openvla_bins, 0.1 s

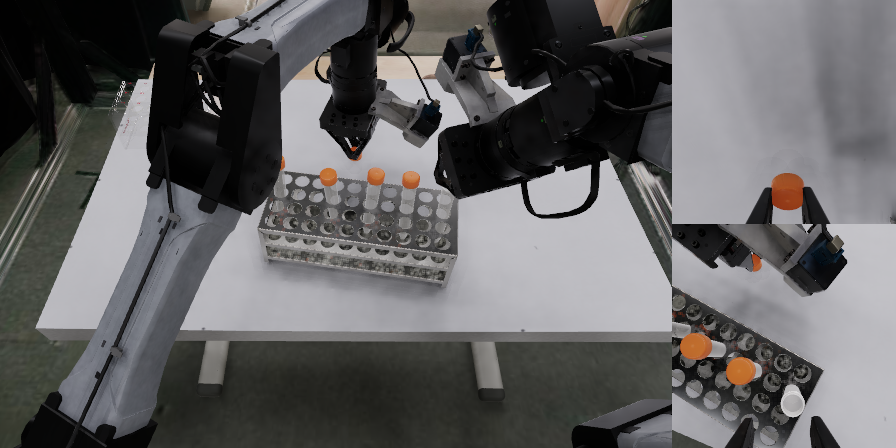R 133 -58 521, -22 12 97, 94 -25 25, 36. L 28 -113 699, 4 57 82, -33 78 -53, 20. Camera 549, 0 -59 -81

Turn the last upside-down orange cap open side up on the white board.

128 128 128 128 129 127 98 128 130 130 127 128 130 20
